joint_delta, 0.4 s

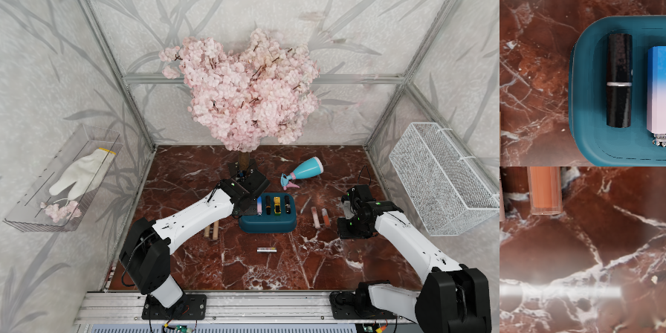R joints 5 70 45 -55 1 5, 219 -284 92, 17 1 -99, 0 -100 -1, 38. L joints -44 94 77 -56 -18 -42, 292 90 158, 43 3 -90, 2 -100 -2, 36. Camera -117 60 889, 63 0 -77, 0 -100 0

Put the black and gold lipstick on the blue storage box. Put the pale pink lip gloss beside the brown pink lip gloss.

R500500500500500500501 L503495503493510507501
